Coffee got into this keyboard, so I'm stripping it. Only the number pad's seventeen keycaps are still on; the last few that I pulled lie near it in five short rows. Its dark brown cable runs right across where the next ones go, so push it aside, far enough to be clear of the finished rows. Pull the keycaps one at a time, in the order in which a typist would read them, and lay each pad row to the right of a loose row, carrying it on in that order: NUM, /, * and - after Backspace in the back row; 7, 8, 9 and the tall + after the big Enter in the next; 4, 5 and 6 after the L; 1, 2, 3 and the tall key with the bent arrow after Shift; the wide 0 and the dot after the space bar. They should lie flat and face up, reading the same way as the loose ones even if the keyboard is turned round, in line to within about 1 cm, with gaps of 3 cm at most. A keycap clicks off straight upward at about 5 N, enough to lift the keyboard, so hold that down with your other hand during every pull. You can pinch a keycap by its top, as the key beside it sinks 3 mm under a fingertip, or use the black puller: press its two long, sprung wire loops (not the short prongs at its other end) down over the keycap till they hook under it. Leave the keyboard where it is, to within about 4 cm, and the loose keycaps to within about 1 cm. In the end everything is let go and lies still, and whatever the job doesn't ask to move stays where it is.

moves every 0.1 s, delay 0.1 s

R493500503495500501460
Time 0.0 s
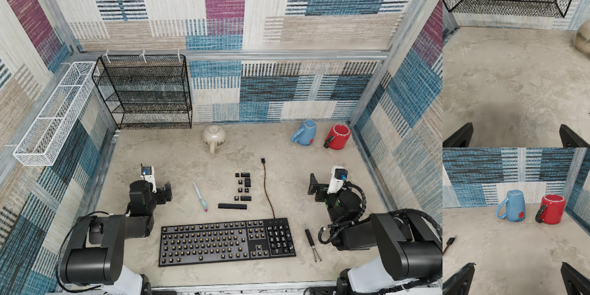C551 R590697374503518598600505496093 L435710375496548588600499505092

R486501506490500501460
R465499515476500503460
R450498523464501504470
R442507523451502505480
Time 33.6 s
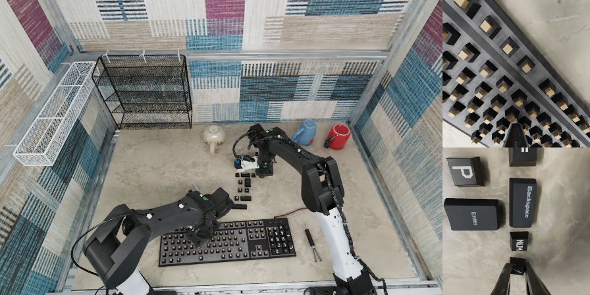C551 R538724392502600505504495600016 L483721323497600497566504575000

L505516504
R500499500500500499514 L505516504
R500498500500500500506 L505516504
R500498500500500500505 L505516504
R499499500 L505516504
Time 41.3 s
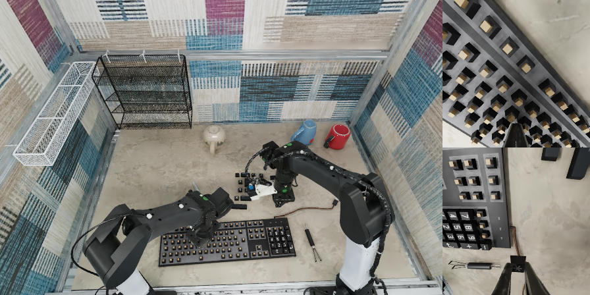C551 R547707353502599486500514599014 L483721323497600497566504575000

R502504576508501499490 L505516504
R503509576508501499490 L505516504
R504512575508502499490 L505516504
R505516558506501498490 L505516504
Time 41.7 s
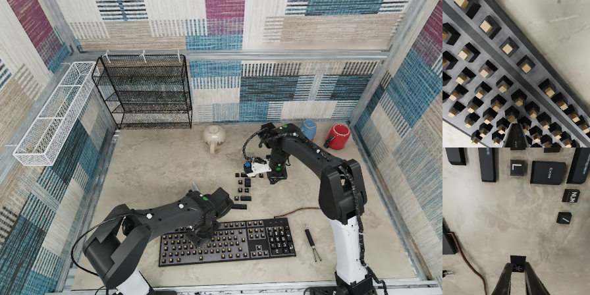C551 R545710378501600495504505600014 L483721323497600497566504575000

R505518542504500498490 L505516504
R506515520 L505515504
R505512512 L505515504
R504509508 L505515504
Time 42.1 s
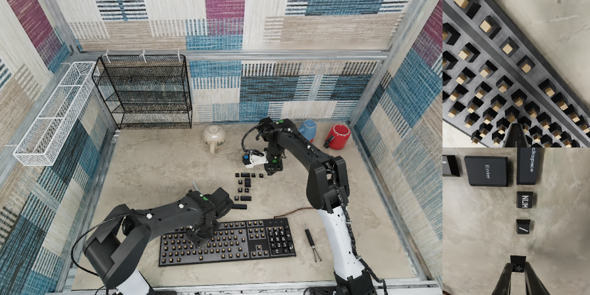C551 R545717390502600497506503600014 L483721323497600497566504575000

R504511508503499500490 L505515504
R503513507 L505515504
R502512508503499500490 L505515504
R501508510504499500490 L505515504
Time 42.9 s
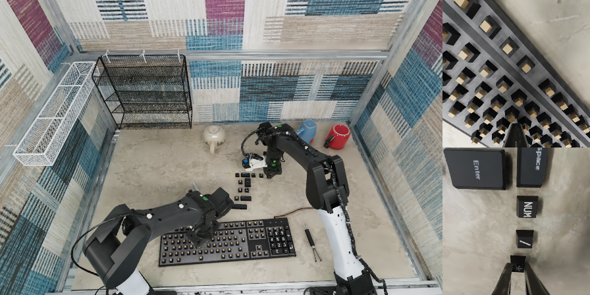C551 R545723390502600497505503600014 L483721323497600497566504575000

R502503507 L505515504
R503503507 L505515504
R503503506 L505515504
R503503506 L505515504
R503503505 L505515504
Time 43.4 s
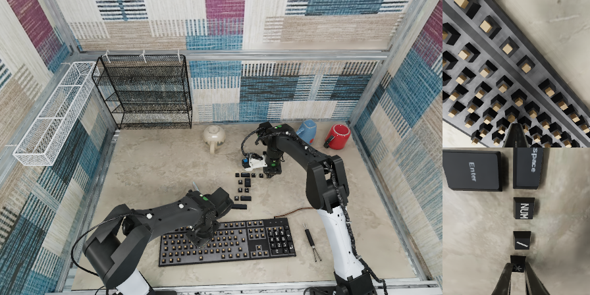C551 R545723391502600498505502600014 L483721323497600497566504575000

R502502504 L505514504
R501501503 L505515504
R501501503 L505514504
R501501503501500500514 L505514504
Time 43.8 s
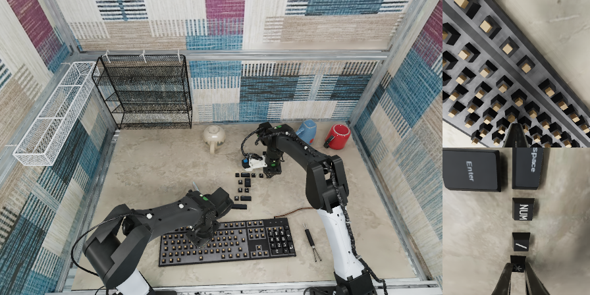C551 R545723391502600498504502600014 L483721323497600497566504575000

R501501503501500500508 L505514504
R501501502500500500506 L505514504
L505514504
R500498499 L505514504
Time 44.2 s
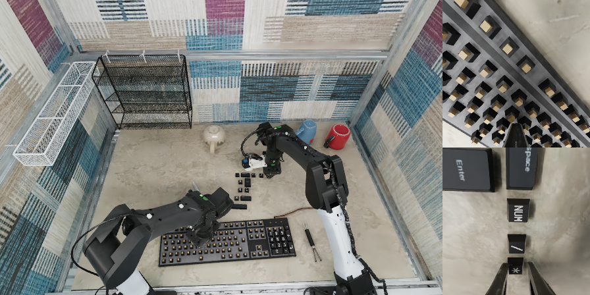C551 R545724392502600500504500600022 L483721323497600497566504575000

R500496499 L505514504
R499496499 L505514504
R499486499 L505514504
R499477500 L505515504
R500466491498500500500 L505515504
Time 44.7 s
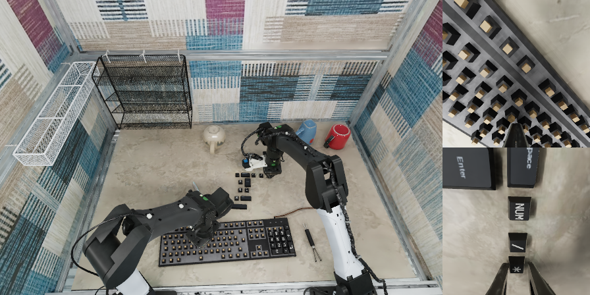C551 R546723392502600499504501600022 L483721323497600497566504575000

R502461481495499500500 L505515504
R507465454492498499505 L505515504
R508463434492497500505 L505515504
R509467420493496501500 L505515504
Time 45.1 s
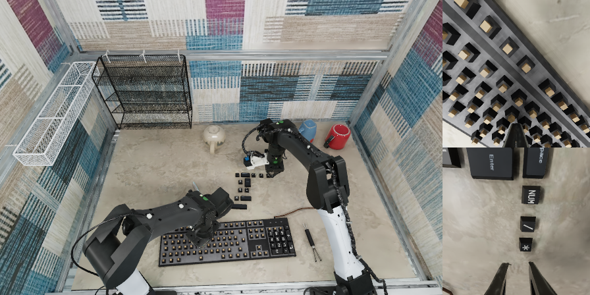C551 R548717386504600493504507600025 L483721323497600497566504575000

R504472423496496503500 L505515504
R500485426497495504500 L505515504
R500495427496496504500 L505515504
R501500427496496504500 L505515504
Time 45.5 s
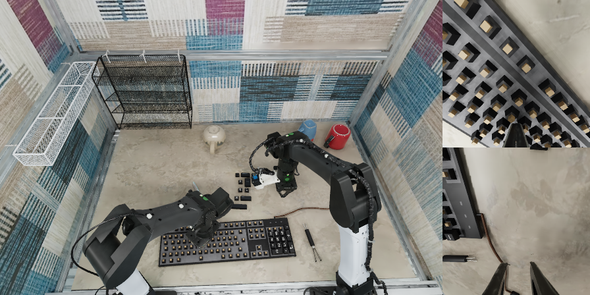C551 R553710359506599484500516599026 L483721323497600497566504575000

R501500427498497504500 L505515504
R499500444500498505500 L505515504
R497502460501500504500 L505515504
R495507482502501504500 L505515504
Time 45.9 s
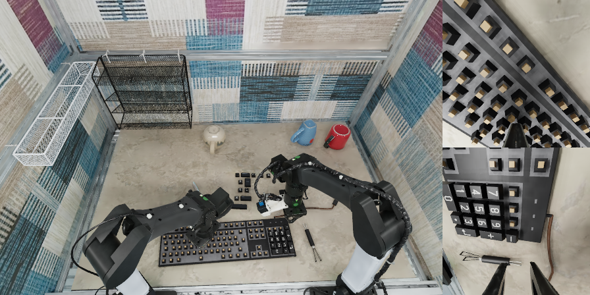C551 R555710338506598480494520598026 L483721323497600497566504575000

R495512490501502503500 L505515504
R495513494501502503500 L505515504
R495513496501502503500 L505515504
R495512496 L505515504
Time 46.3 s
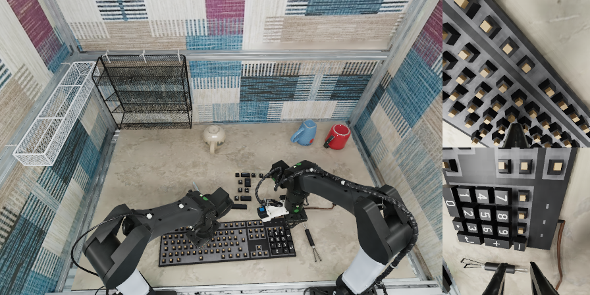C551 R555714335505598482494519598026 L483721323497600497566504575000

R495512496 L505515504
R496512495 L505516504
R497512494 L505516504
R497511494 L505516504
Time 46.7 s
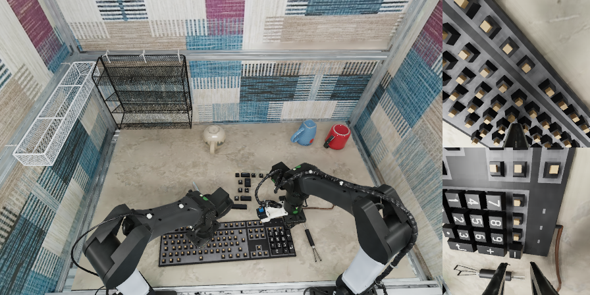C551 R555716336504599484493517598026 L483721323497600497566504575000

R497509495 L505516504
R498509494 L505516504
R498508493 L505516504
R499507492 L505516504
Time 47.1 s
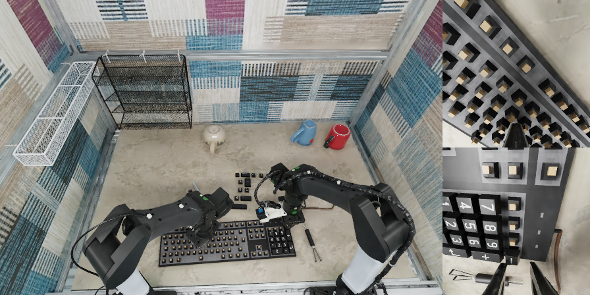C551 R554718337503599484493516598026 L483721323497600497566504575000

R499505493 L505516504
R499505492 L505516504
R499504492 L505516504
R499504492 L505516504
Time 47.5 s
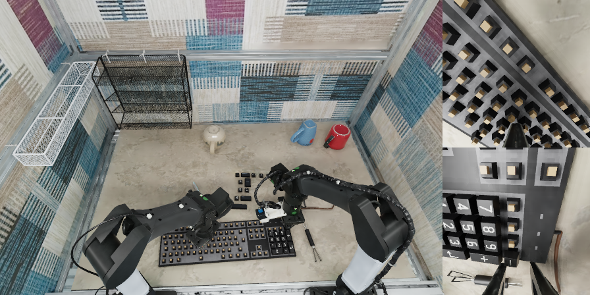C551 R554719337503599484493516598026 L483721323497600497566504575000

R499503493 L505516504
R499502495 L505516504
R498501497 L505516504
R499500497 L505516504
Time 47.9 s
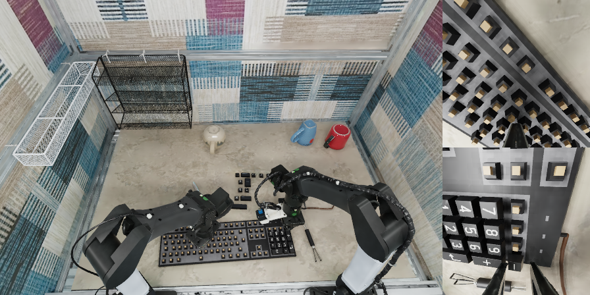C551 R554719336503598483495517598026 L483721323497600497566504575000

R499500497 L505516504
R500500497 L505516504
R500500497 L505516504
R500500498 L505516504
R500500498 L505516504
R500500498 L505516504
R500500498 L505516504
R501500498 L505516504
R501500498 L505516504
R501500498 L505516504
R501500498 L505516504
R501500498 L505516504
R501500498 L505516504
R501500498 L505516504
R501500498 L505516504
R501500498 L505516504
L505516504
L505516504
R501500498499500499474 L505516504
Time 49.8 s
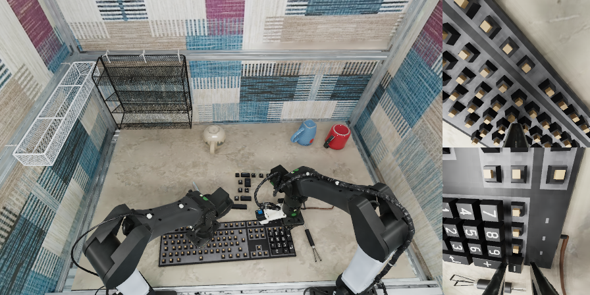C551 R554720335502598483495517598026 L483721323497600497566504575000

R501500498499500499474 L505516504
R500500501501500499486 L505515504
R500500501501500499486 L505515504
R500500501501500499486 L505515504
R500495502 L505515504
R499491502 L505516504
R499482502 L505516504
R499474502 L505516504
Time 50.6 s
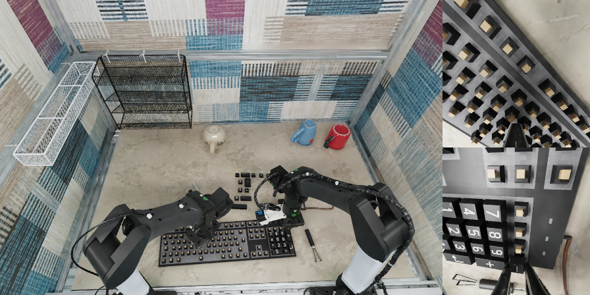C551 R554720335503598482495519598015 L483721323497600497566504575000

R499465502 L505517504
R499462503 L505516504
R498464508504500502490 L505516504
R498468510506500503490 L505516504
